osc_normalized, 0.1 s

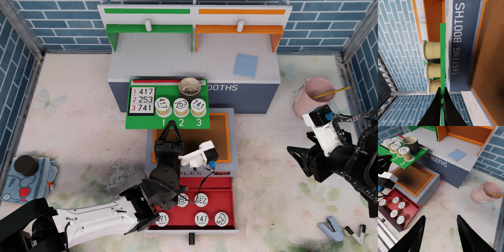R 266 -250 261, 63 44 -64, 57 -82 0, 57. L 331 46 215, 100 -4 -2, -2 3 -100, 5. Camera 2 -4 867, 45 1 -89, 1 -100 -1

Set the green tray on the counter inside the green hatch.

[0.000, 0.000, 0.000, 0.000, 0.000, 0.000, -0.23, 0.075, 0.043, -0.001, -0.009, -0.004, -0.005, 1.00]
